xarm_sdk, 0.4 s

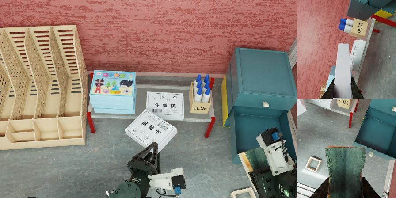R 225 -292 285, 54 17 -82, 32 -95 1, 47. L 323 -41 201, 93 -36 0, -10 -26 -96, 23. Camera -22 -14 925, 58 -1 -82, 2 -100 2
right.set_servo_cartesian([225.5, -291.8, 284.9, 179.0, -34.4, 19.2])
right.set_gripper_position(427)
left.set_servo_cartesian([322.8, -40.9, 200.6, -89.8, -15.8, -111.2])
left.set_gripper_position(211)

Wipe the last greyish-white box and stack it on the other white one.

right.set_servo_cartesian([222.7, -290.0, 283.1, 180.2, -34.0, 18.2])
right.set_gripper_position(381)
left.set_servo_cartesian([368.8, -109.9, 189.4, -91.3, 3.7, -84.0])
left.set_gripper_position(0)
